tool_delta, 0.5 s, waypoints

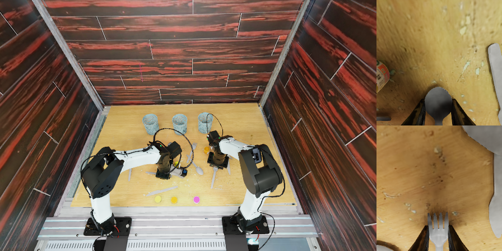R 143 868 395, 0 100 1, 95 0 -31, 24. L -127 868 349, 0 100 0, -19 0 -98, 31. Camera 881, -1 78 62, 100 1 0

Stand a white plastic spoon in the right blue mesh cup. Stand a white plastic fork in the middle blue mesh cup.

R495504504499498500495 L498498466501504496496
